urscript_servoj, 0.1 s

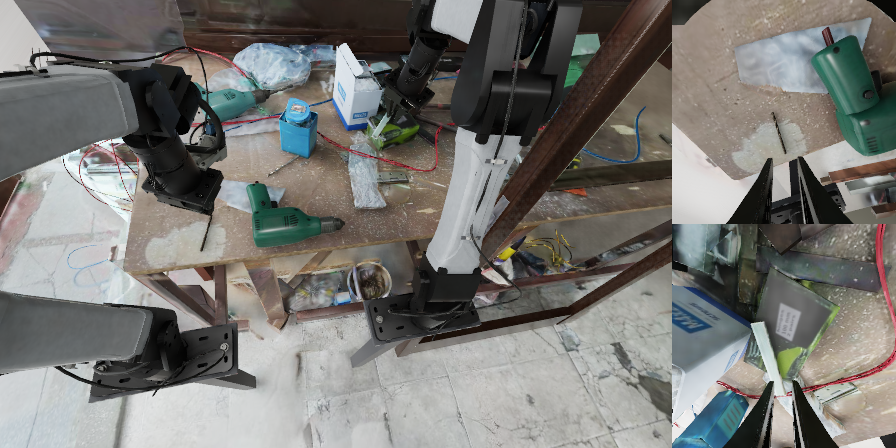R joints -9 120 104 -65 -5 43, 439 -273 91, 16 6 -98, -76 -62 -17, 19. L joints -15 79 54 -59 1 10, 233 156 81, 9 -4 -99, -43 -90 -1, 27. Camera -95 15 525, 50 -18 -85, -19 -98 9
servoj([-0.1528, 2.0978, 1.8113, -1.1298, -0.0891, 0.7440]) # right
rq_move(201) # right
servoj([-0.2592, 1.3786, 0.9352, -1.0257, 0.0125, 0.1806]) # left
rq_move(180) # left

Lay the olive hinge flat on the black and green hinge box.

servoj([-0.1402, 1.9572, 1.6360, -1.1086, -0.0464, 0.9791]) # right
rq_move(223) # right
servoj([-0.3273, 1.5132, 1.1197, -1.0698, 0.0111, 0.3583]) # left
rq_move(165) # left
